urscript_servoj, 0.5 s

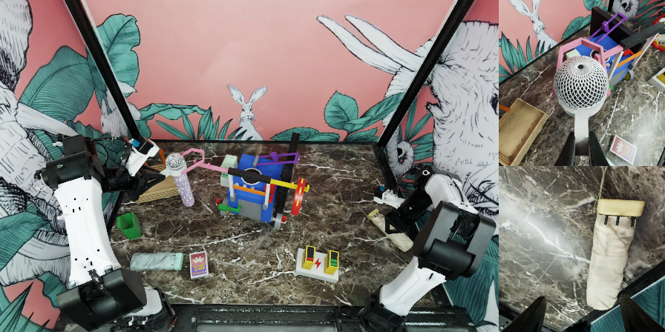R joints -27 103 78 -70 -3 -65, 274 -440 91, -6 8 -99, 59 -80 -10, 71. L joints 23 80 95 -84 52 64, 292 298 335, 54 -61 -58, -74 -67 1, 12. Camera -122 55 888, 63 0 -77, 0 -100 1
servoj([-0.4736, 1.7920, 1.3639, -1.2253, -0.0498, -1.1288]) # right
rq_move(64) # right
servoj([0.3980, 1.3887, 1.6549, -1.4724, 0.9059, 1.1194]) # left
rq_move(224) # left

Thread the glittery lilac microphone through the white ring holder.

servoj([-0.4834, 1.8211, 1.4003, -1.1499, -0.0027, -1.1229]) # right
rq_move(62) # right
servoj([0.3980, 1.3887, 1.6549, -1.4744, 0.9058, 1.1194]) # left
rq_move(255) # left
